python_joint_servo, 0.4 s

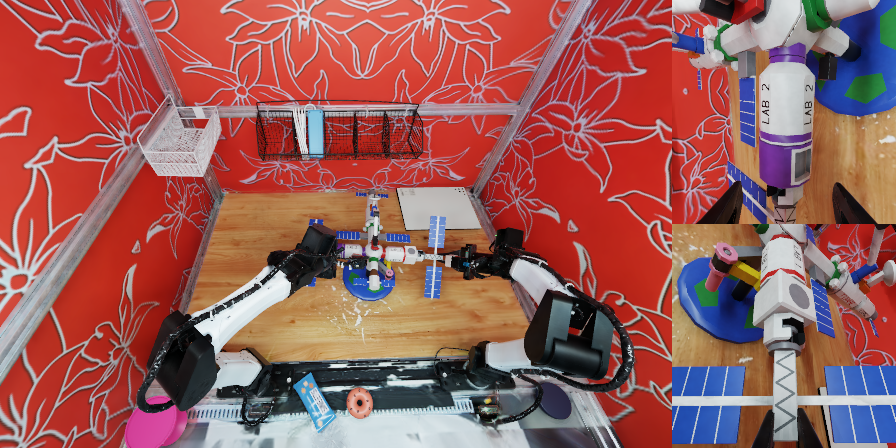R joints -18 78 46 -35 -60 -110, 299 -251 152, 47 76 -45, 77 -10 63, 16. L joints -38 73 54 -25 -8 66, 299 89 186, 64 -35 -68, -71 5 -70, 61. Camera -148 96 863, 64 -2 -77, -3 -100 1
right.servo_j([-0.314, 1.370, 0.798, -0.607, -1.044, -1.912])
right.gripper.move(0.016)
left.servo_j([-0.668, 1.280, 0.949, -0.434, -0.136, 1.147])
left.gripper.move(0.061)

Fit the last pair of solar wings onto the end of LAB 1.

right.servo_j([-0.280, 1.545, 1.061, -1.025, -0.950, -1.901])
right.gripper.move(0.000)
left.gripper.move(0.062)
